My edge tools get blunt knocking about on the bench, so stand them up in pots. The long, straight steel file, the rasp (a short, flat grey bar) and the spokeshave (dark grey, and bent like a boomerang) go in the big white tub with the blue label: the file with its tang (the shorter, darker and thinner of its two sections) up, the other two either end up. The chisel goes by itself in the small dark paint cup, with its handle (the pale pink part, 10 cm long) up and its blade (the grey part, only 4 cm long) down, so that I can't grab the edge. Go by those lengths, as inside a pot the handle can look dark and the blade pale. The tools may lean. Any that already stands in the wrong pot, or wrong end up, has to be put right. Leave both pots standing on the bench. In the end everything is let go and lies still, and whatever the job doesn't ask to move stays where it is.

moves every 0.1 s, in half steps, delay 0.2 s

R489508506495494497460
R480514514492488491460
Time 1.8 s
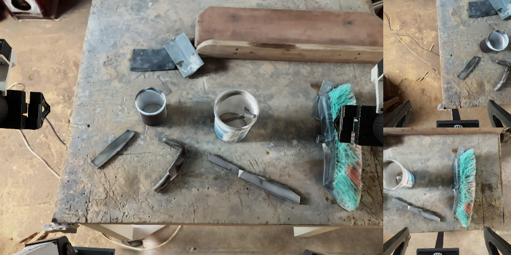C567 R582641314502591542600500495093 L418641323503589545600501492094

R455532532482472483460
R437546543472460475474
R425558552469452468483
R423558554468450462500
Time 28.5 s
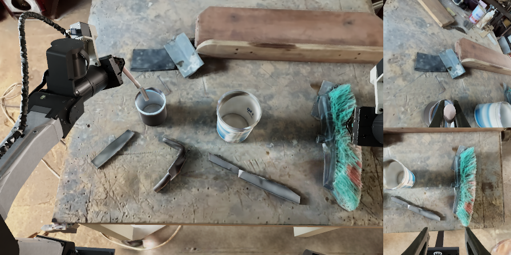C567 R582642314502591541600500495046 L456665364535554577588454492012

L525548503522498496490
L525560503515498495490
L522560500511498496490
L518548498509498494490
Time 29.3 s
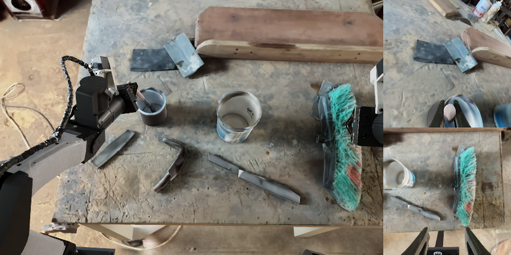C567 R582642314502591541600500495046 L460686362534549580589457489012

L507510493
L506508491
L506510491
L506512489
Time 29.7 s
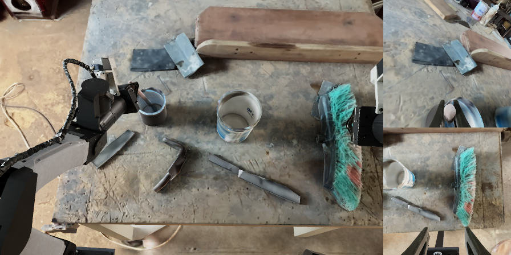C567 R582642314502591541600500495046 L461686363534546582589456488012

L504510491
L505506495
hold
hold
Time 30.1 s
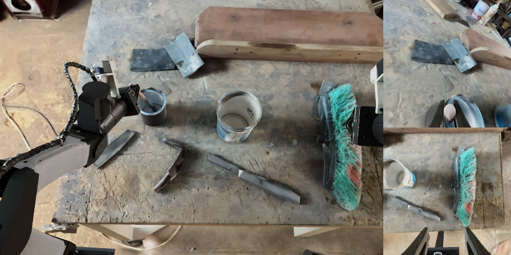C567 R582642314502591541600500495046 L461688362534546582589455488012

hold
hold
L498502498500500500520
L498502500500500500520
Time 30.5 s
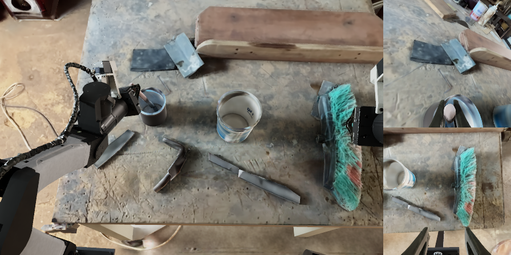C567 R582642314502591541600500495046 L462687362535545582588455488012

L498502500500500500516
L498504498
L497506496
L497506496
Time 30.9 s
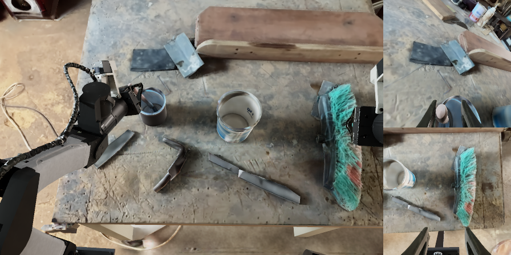C567 R582642314502591541600500495046 L462687362535544583588454487031

L496502489
L492496479
L483482455496500503521
L475462438498500502521
L487462409498510511511
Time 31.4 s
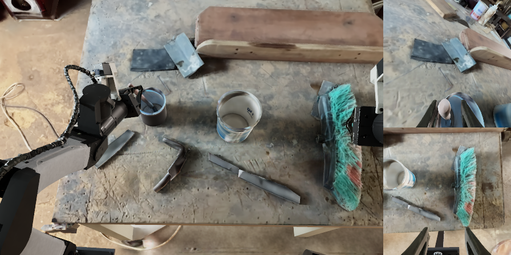C567 R582642314502591541600500495046 L461688360535546582588455488036

L500478390494518522500
L519520372485534538500
L535550360480546551500
L538572357475554558500
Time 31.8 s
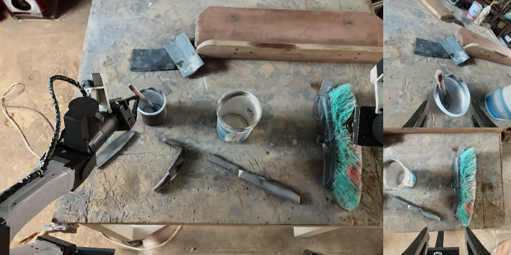C567 R582642314502591541600500495046 L459681349536545582589456485051

L536580356474556562500
L527580362474558564500
L521578363476558564500
L509570376479554559500
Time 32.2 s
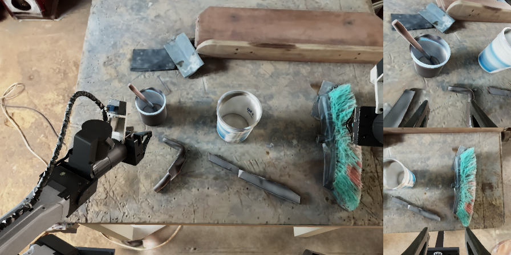C567 R582642314502591541600500495046 L469687327545561565589476461051

L503560387482550553500
L496546411485540544500
L495534425489534537500
L492520449493524528500
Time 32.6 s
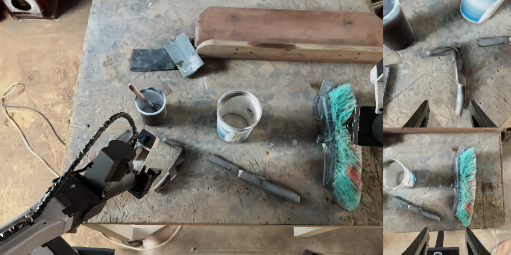C567 R582642314502591541600500495046 L475696309543578545578493438051

L493512465497518523500
L492502481497510515500
L494496491500506510500
L496492499501504506500
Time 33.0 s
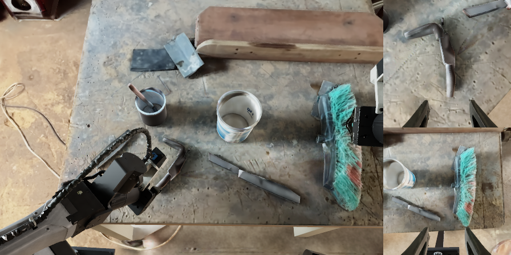C567 R582642314502591541600500495046 L476700301539584537570498429051

L498488500
L498488500
L498488500
L500490500
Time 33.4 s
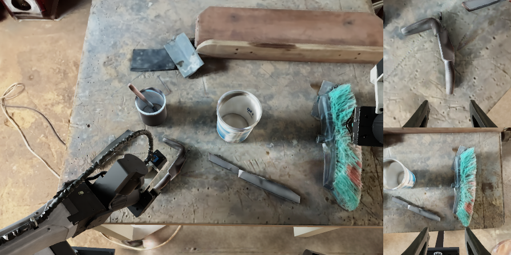C567 R582642314502591541600500495046 L475701300537586535569500428051

L500494500
hold
hold
hold
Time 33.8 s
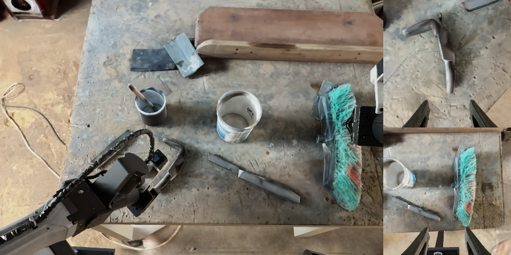C567 R582642314502591541600500495046 L475700300536586535568501427051

L502496502
hold
hold
hold
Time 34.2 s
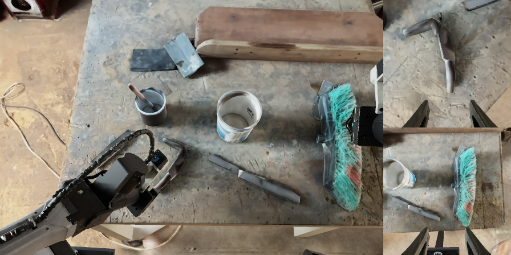C567 R582642314502591541600500495046 L475700300536586535568501427051

hold
L505508503
L509516506
L521536512
L530556516500496500500
L528564519
L520562518
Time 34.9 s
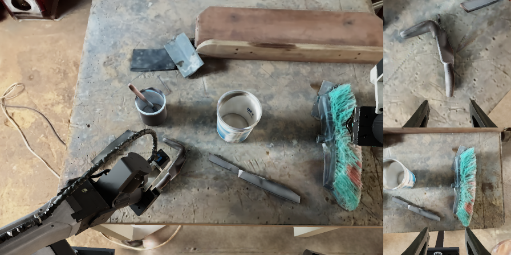C567 R582642314502591541600500495046 L477702301536587535568502426051

L514546518501494496500
L511532516503496493500
L506524511501496496500
L501522506
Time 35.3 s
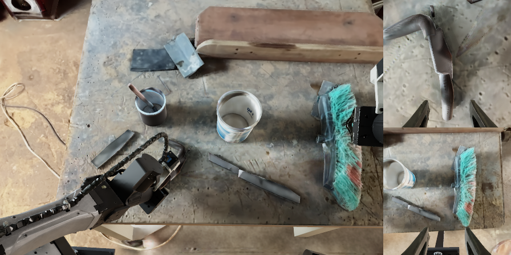C567 R582642314502591541600500495046 L481710303535587534567502426051

L496520499
L493518497
L491518496
L491518496
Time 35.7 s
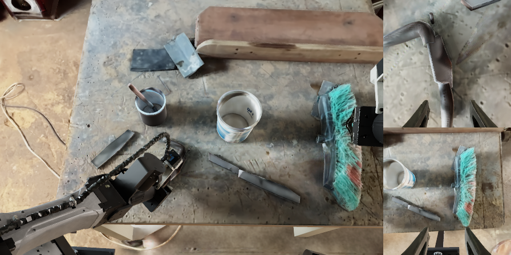C567 R582642314502591541600500495046 L483711304536586536567502426051

L489520494
L491518494
L493512495
hold
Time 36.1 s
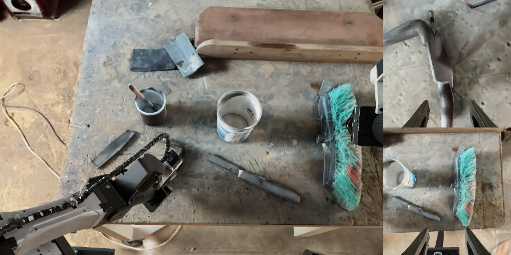C567 R582642314502591541600500495046 L482712304536586536567502426051

hold
L500500500500498498460
L498500500500498500460
L498500500500500500468
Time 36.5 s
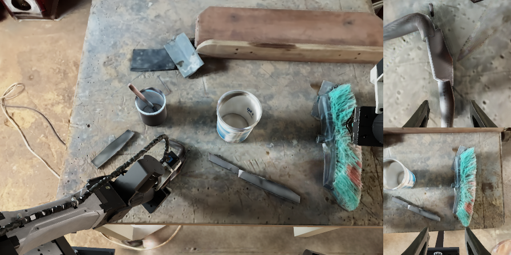C567 R582642314502591541600500495046 L482713303536586535568502427042

L500500498500502500485
L500500498500502500485
L500500498500502500485
hold
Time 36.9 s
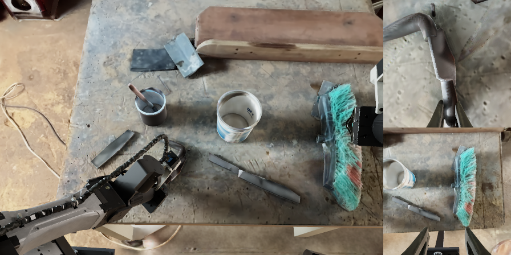C567 R582642314502591541600500495046 L482713304536586536569501427016

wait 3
L500494498
L502488498502500498490
L500468500500500500490
L498448500498500502490
L518420498508502488490
L543396499518504470490
L564364505528502447490
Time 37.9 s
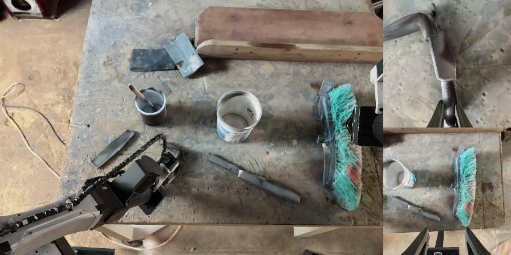C567 R582642314502591541600500495046 L479712302533588533569501427015

L577344509529498431490
L575338529510480439490
L576334550492466449490
L576334564472458463490
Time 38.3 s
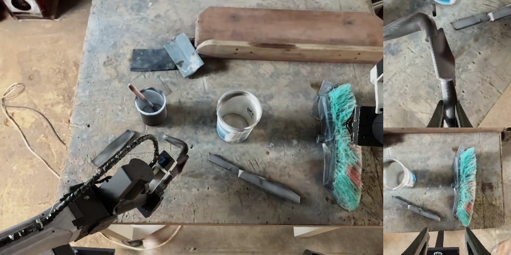C567 R582642314502591541600500495046 L483697300548578539568495427015

L573332567461456469490
L559350551450458474490
L550370533440462476490
L549386512431466471490
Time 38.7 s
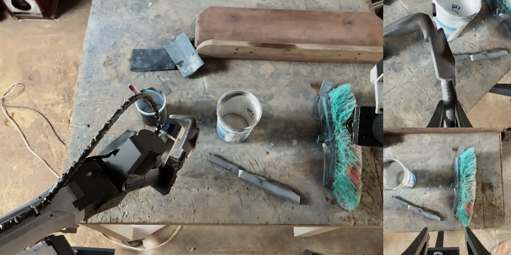C567 R582642314501591541600500495046 L493677309552577538579475444015

L556390503428470466490
L568388504428472460490
L579384508431474453490
L592384522435478450490
